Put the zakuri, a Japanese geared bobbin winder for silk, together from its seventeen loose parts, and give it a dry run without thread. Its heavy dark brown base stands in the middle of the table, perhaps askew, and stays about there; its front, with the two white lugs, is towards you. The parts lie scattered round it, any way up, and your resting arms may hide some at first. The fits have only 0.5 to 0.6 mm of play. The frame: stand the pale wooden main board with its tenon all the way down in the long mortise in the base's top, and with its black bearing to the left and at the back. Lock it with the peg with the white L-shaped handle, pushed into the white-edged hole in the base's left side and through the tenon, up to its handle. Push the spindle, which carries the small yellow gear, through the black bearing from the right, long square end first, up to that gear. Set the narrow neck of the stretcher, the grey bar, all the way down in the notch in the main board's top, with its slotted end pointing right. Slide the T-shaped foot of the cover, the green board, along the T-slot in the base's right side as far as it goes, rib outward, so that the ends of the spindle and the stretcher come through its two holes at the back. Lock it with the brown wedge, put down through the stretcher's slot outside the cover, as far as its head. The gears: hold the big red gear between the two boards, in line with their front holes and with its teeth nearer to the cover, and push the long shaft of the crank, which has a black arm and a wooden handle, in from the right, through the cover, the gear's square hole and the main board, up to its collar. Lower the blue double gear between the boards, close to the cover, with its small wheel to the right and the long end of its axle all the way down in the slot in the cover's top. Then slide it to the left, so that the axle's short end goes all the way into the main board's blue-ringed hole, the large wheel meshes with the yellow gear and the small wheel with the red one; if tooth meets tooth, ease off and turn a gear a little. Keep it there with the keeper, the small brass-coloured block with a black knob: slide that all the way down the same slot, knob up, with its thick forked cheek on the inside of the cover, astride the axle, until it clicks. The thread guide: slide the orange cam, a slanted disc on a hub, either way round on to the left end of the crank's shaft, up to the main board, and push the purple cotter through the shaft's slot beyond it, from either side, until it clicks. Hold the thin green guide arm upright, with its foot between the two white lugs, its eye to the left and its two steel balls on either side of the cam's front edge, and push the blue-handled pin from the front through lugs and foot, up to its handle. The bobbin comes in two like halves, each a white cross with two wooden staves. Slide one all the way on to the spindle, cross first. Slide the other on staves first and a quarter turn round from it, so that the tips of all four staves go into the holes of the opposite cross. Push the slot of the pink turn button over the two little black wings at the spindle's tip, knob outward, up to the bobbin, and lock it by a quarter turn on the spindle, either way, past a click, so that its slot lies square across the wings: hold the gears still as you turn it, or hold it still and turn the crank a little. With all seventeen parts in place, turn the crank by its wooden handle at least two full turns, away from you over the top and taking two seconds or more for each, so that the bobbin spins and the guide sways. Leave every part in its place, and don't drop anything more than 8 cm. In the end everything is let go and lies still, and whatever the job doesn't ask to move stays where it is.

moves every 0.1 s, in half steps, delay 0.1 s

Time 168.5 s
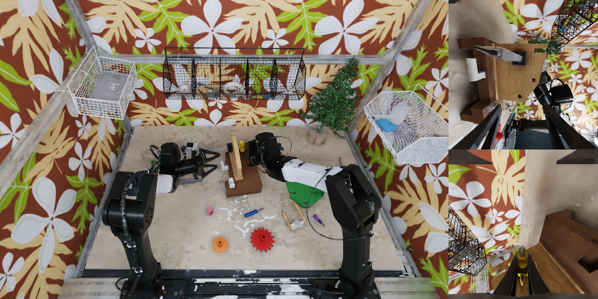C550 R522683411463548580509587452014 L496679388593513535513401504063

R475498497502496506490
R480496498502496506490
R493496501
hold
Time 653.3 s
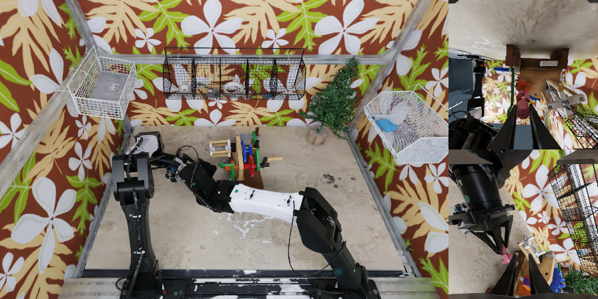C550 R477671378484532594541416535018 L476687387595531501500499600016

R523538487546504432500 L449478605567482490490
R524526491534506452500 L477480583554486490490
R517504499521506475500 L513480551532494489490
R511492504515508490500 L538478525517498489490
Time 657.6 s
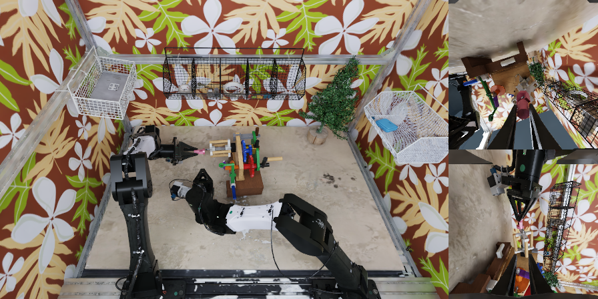C550 R481680375493513599503401513018 L474686405596522519489469594016

L500488503505500496490
L500488503505500496490
L500488503505500496490
L501488502
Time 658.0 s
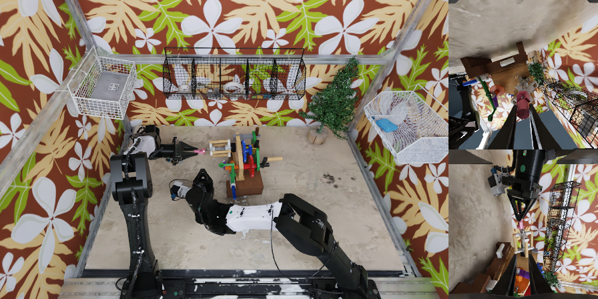C550 R481680375493513599503401513018 L474686405596522519489468594016

L500488500
L500490500
L500490500
L499492498
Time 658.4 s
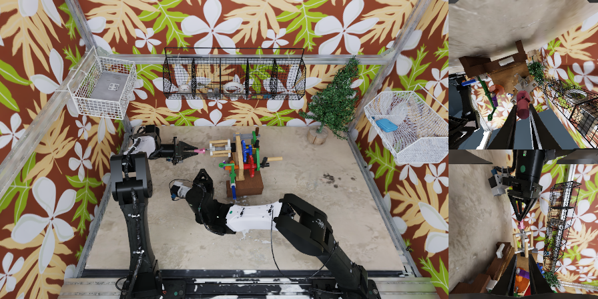C550 R481680375493513599503401513018 L474686405596520519488468594016

L499492498
L499494498
L500494500
L500494500
L500494500
L500494500
L500494500
L500494500
L500494500
L500494500
hold
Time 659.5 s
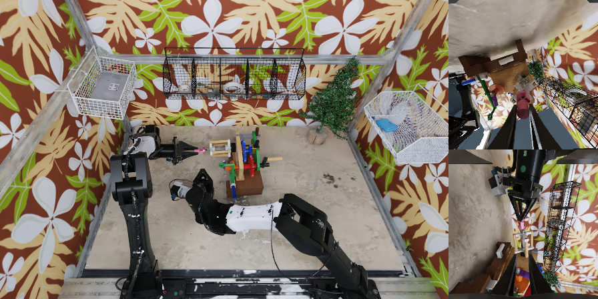C550 R481680375493513599503401513018 L474685405596520519488468594016

hold
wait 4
L501500502
hold
hold
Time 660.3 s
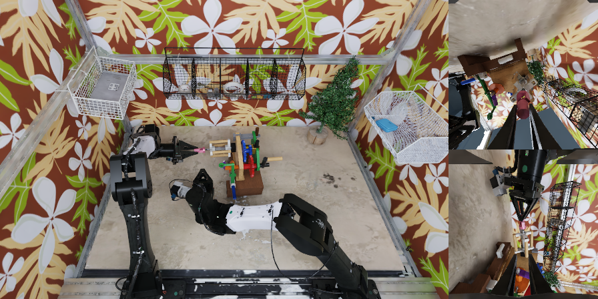C550 R481680375493513599503401513018 L474685405596520519488467594016

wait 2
L503498500
L504496502
L504498502
L506498501
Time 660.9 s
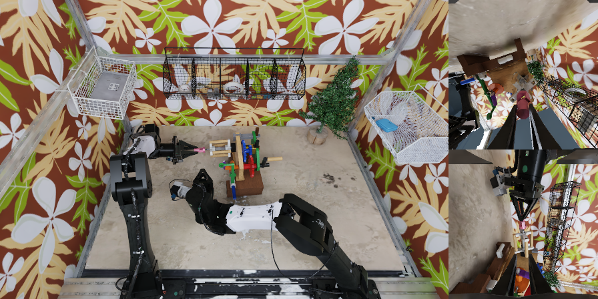C550 R481680375493513599503401513018 L474685405596520519488468594016

L503498500
hold
hold
hold
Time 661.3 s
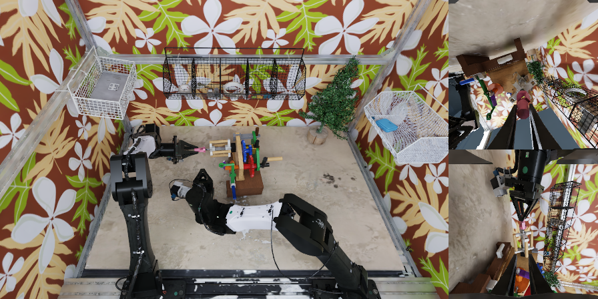C550 R481680375493513599503401513018 L474684405596520519488467594016

hold
L503498497
L502496496
hold
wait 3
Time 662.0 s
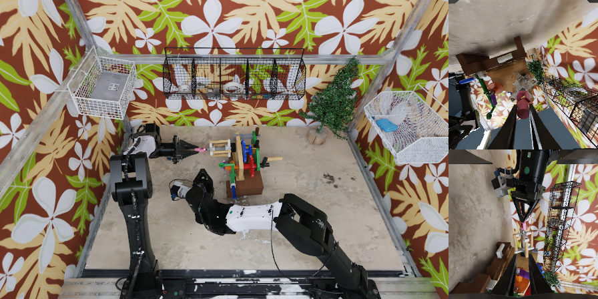C550 R481680375493513599503401513018 L475684405596520519488467594016

L498504501
L498506501
L498506501
L498504501
L498504501
L498504501
L498506501
L498504501
L498504501
L498504501
L498504501
L498504501
L500504500
L498504501
L498504501
hold
L500504500
L501504502
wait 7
L501504502
L504504502
L504504502
L507504499
L509504498
L510504497
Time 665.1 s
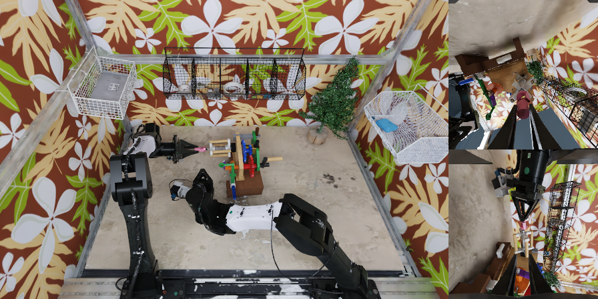C550 R481680375493513599503401513018 L474684406596520520488467593016

L510502497
L509502495
L511502494
L511502494
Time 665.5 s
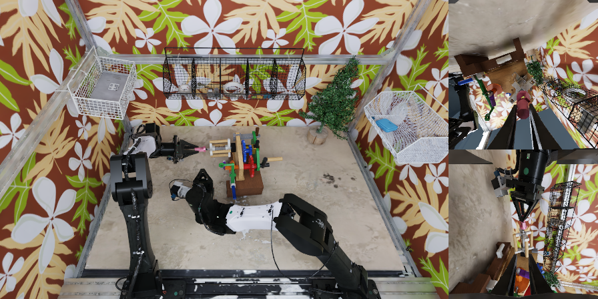C550 R481680375493513599503401513018 L475684406596520520487468594016

L511502494
L509500495
L505496496
L503498497
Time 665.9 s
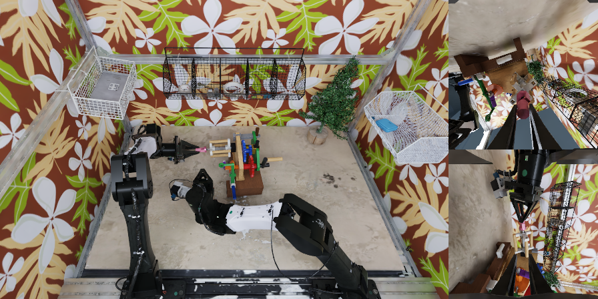C550 R481680375493513599503401513018 L475685406596519519488467594016

L503498497
L503498497
L503498497
hold
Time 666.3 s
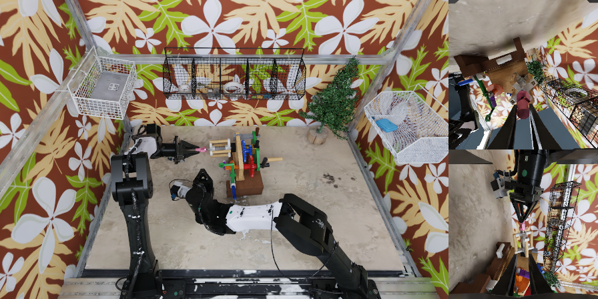C550 R481680375493513599503401513018 L476685406596519519488467594016

hold
L496498498
L494500499
L496500498
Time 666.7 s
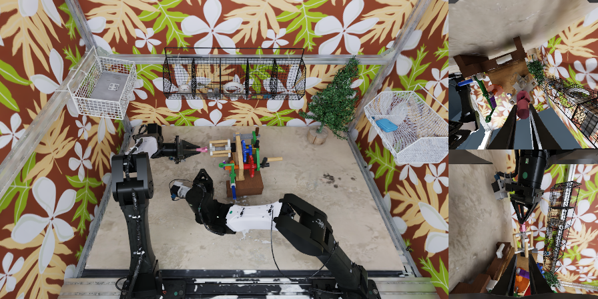C550 R481680375493513599503401513018 L476684406596519519488466593016

L496500498
L496500498
L497500500
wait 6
L503500500503500500490
L507500499506502501490
L510500500508502501490
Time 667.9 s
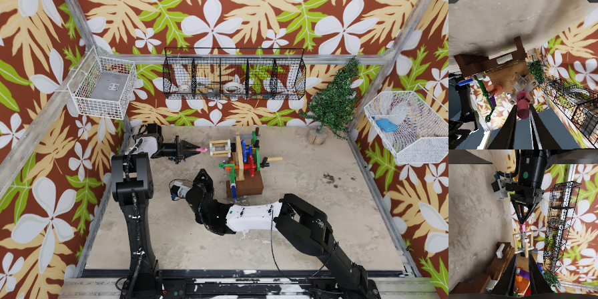C550 R481680375493513599503401513018 L476684405596520519488467594016

L514498502511502501490
L521500501511502501490
L526500500508502501490
L531498501507504499490
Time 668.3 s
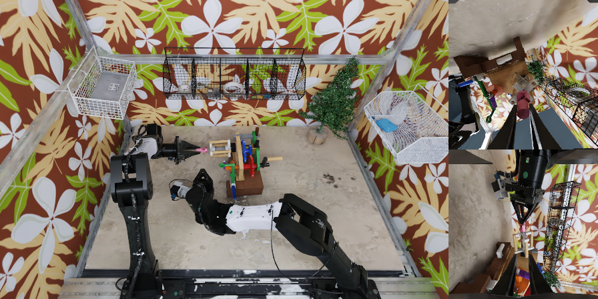C550 R481680375493513599503401513018 L476684405596520520488465593016

L537498501504506499490
L538498500506508498490
L536498500506508498490
L534498498506508498490
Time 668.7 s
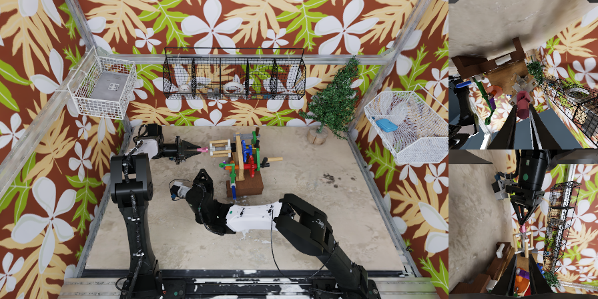C550 R481680375493513599503401513018 L477684405596520521487465593016

L526498500507506499490
L518500501506506501490
L517500502506504501490
L517500502506504501490
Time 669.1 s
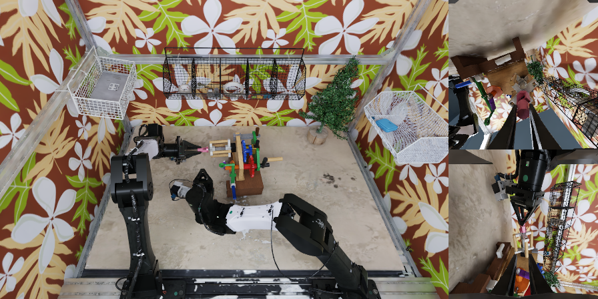C550 R481680375493513599503401513018 L477684405596520521487465593016

L517500502506504501490
L517500502507504499490
L517500502507504499490
L517500502507504499490
L517500502506506501490
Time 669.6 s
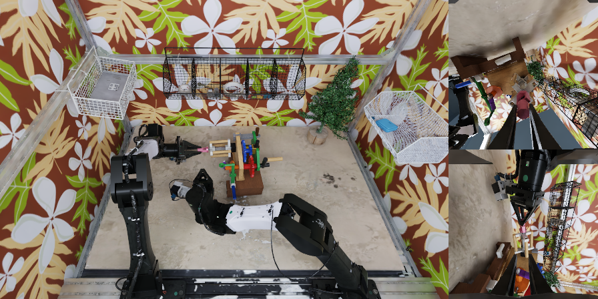C550 R481680375493513599503401513018 L477684405596520521487465593016

L516500500506504501490
L516500500506504501490
L514500502506504501490
L510500500
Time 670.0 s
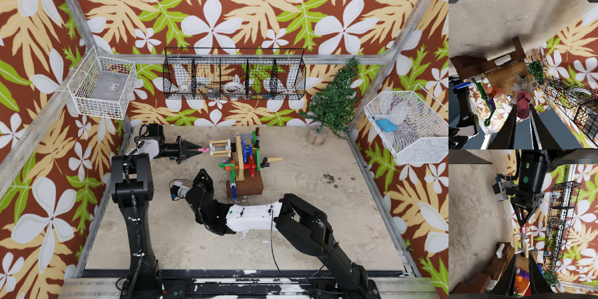C550 R481680375493513599503401513018 L479684406596520521488464592016

hold
hold
hold
hold
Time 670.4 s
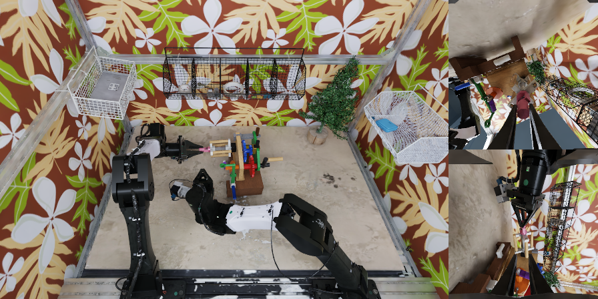C550 R481680375493513599503401513018 L479684406596520521488463592016

R501482502498500504514
R501466504496500508514
R509428524492504535508
R519390543488510561500
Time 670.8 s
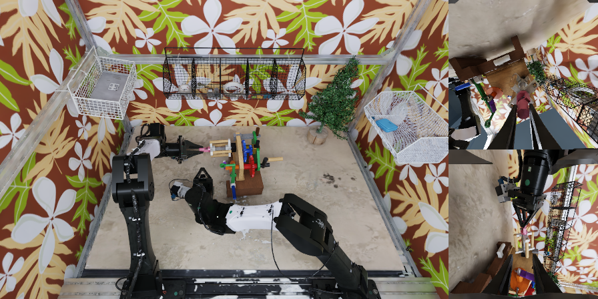C550 R480680375492514599503401514031 L479684406596520520488462592016

R539360561483514593500
R560348578481520613500
R574370579477524624500
R573398572472522625500
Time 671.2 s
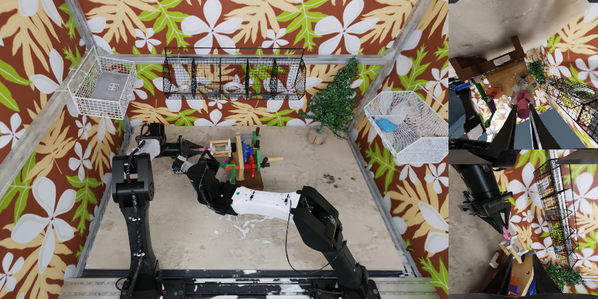C550 R485662385494518598544412519031 L479684406596521520489462592016

R576432562467522624500
R578446555464522624500
R586450549461526624500
R591448543459530625500
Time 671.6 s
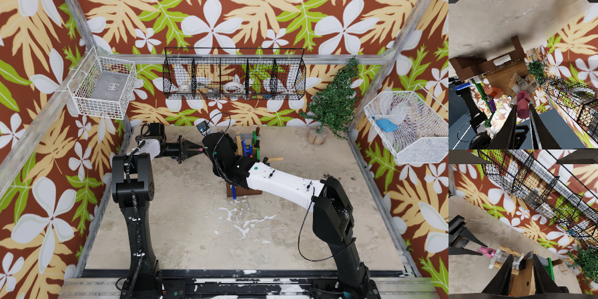C550 R496651398495528596587455518031 L479684406596521520489462592016

R598456529455534623500
R602466518449536621500
R611486501441540614500
R614500488434544610500
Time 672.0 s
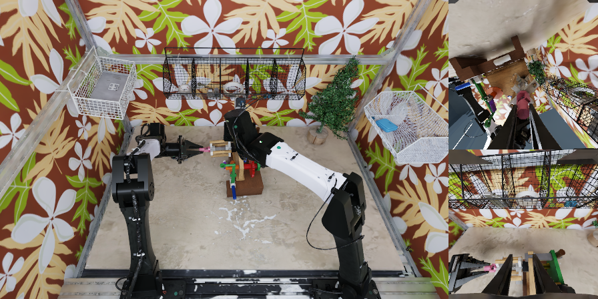C550 R512646407492544590599513503031 L479684406596521520489462592016

R618516464427548600500
R617524447422550594500
R612532423415554586500
R608534405412556581500
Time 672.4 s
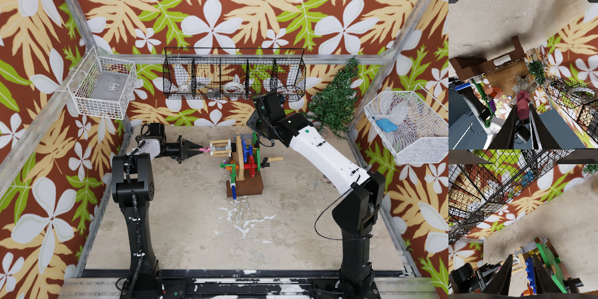C550 R531648407487566574579552467031 L479684406596521520489462592016

R601534386407558575500
R592534372404558569500
R575532370409556563500
R559530373413554557500
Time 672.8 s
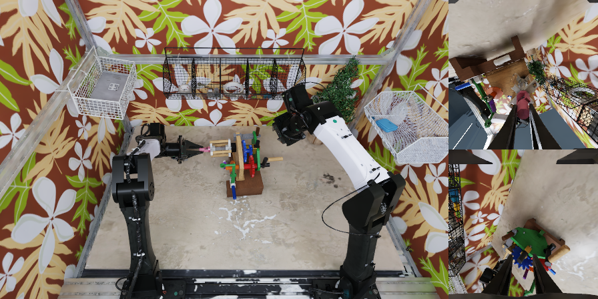C550 R549654397478586546542551425031 L479684406596521520489462592016

R531534401436538541500
R509546426454524526500
R494548451470512514500
R486542470483506508500
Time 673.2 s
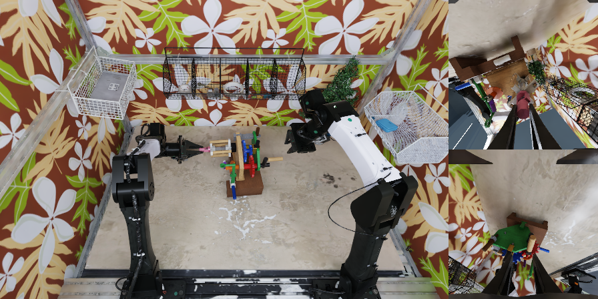C550 R556660386469592525516531406031 L479684406596521520489462592016

R489518483494502505500
R493506485
R496492485
R499492486
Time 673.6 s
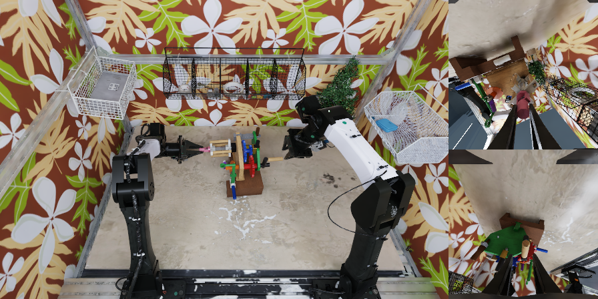C550 R555665385468592521514527405031 L479684406596521520489462592016

R499492483
R501492482
R501494482
R500494484
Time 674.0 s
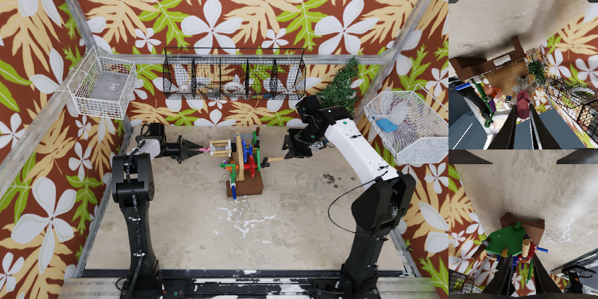C550 R555664385467592522514527405031 L479684406596521520489462592016

R501500489
R501504494
R500506497
hold
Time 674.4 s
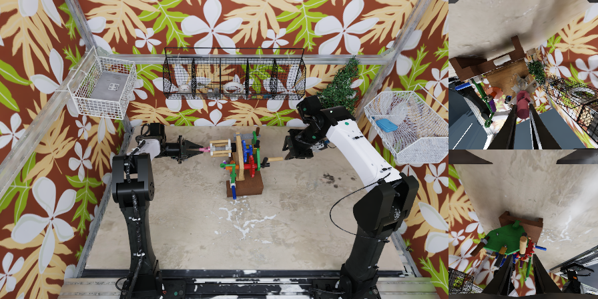C550 R555664383467592521514527405031 L479684406596521520489462592016

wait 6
R495510507
R489520509501502502500
R484530513
R484536515
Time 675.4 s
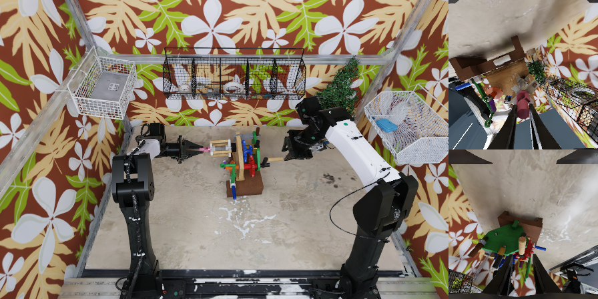C550 R554665383467592520514526404031 L479684406596521520489462592016

R484530521
R485530523
R486532521503500500500
R488534520
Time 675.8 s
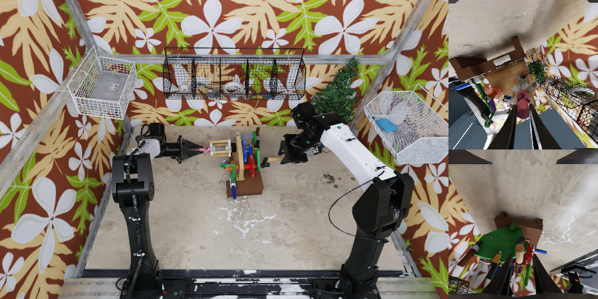C550 R552670383466592520514526404031 L479684406596521520489462592016

R491526518
R496526514
R497520513
R497518513
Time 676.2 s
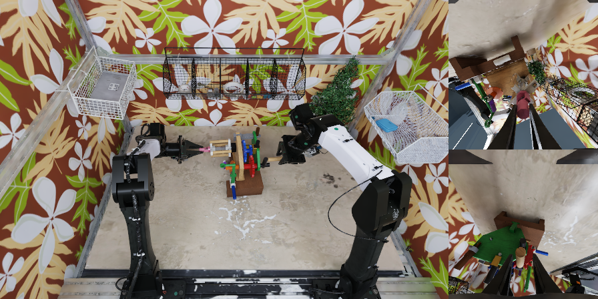C550 R551672384466592521514527405031 L479684406596521520489462592016

R499518511
R498518510
R499516508
R499510506
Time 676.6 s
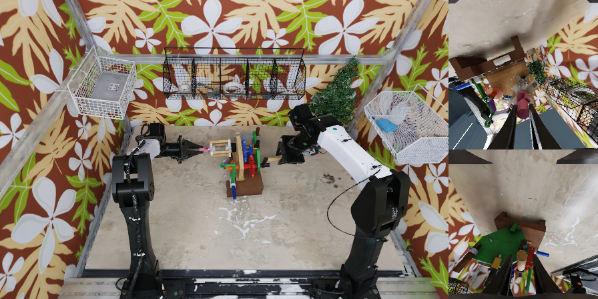C550 R550673385466592521514527405031 L479684406596521520489462592016

R500504503
hold
R503498500500500500495
R502500499500500500495
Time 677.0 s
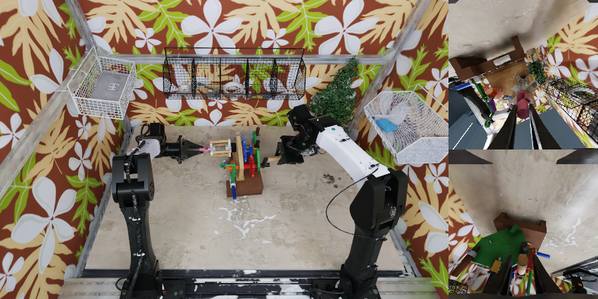C550 R550674386466592520514526405031 L479684406596521520489462592016

R502500499500500500493
R502500499500500500493
R502498499500500500493
R503498500500500500493
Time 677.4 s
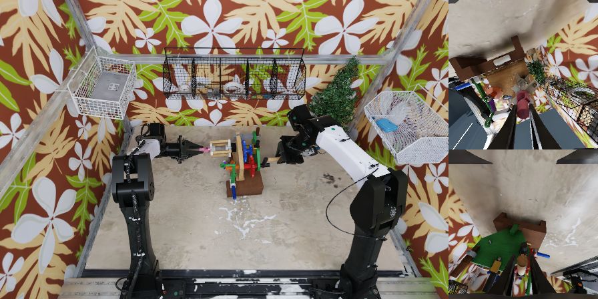C550 R550674385466592520514526404021 L479684406596521520489462592016

R502498499500500500493
R502498499500500500493
R502498499500500500494
R502498499500500500495
